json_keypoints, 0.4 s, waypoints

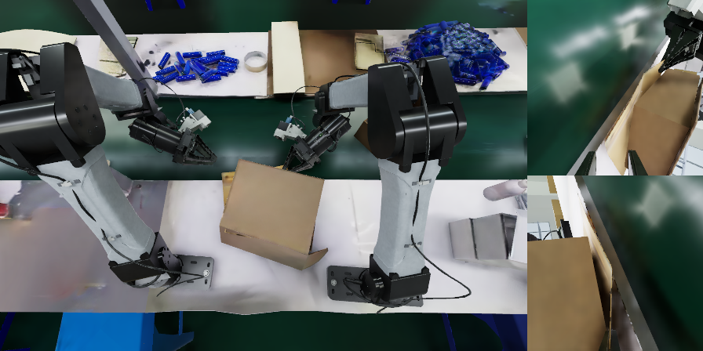R 262 -29 27, -57 69 -44, 25 -36 -90, 0. L 279 173 39, -16 -85 -50, -8 -49 87, 25. Camera 31 5 557, 37 4 -93, 7 -100 -2
{"right": {"points": [329.8, -112.4, 79.4, 259.0, -25.4, 35.5, 264.1, -32.7, 17.5]}, "left": {"points": [298.2, 275.0, 99.1, 277.2, 161.7, 58.7, 280.7, 184.1, 19.4]}}

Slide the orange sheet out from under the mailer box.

{"right": {"points": [335.6, -115.7, 75.2, 267.5, -25.1, 34.4, 272.1, -32.0, 16.3]}, "left": {"points": [299.6, 274.0, 99.3, 278.1, 160.8, 58.7, 281.6, 183.6, 19.2]}}
